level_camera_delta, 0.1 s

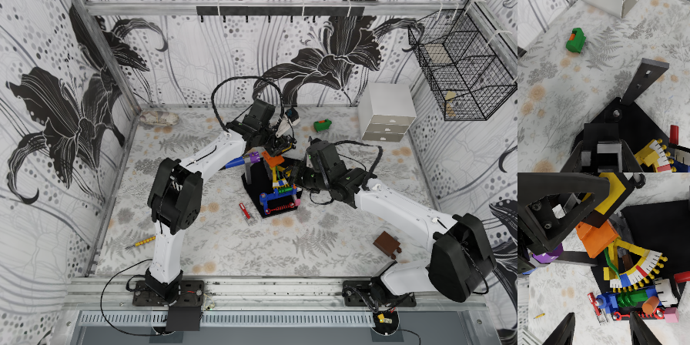R 95 738 433, -50 71 50, 80 60 -4, 50. L 79 743 565, 60 71 38, 52 2 -86, 26. Camera 903, -1 86 52, 100 1 0

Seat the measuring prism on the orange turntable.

R500500500500500500501 L493500496500501500475
